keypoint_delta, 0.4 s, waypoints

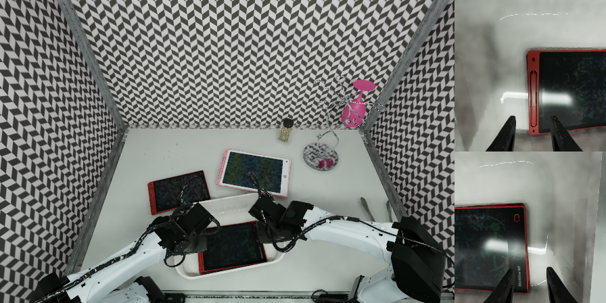R 131 818 318, -12 96 25, 99 9 13, 33. L -103 805 285, 8 96 28, 98 -12 13, 34. Camera 882, 0 77 63, 100 0 0

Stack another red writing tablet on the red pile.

R498513499493496506493499506 L500522501494501504503499504
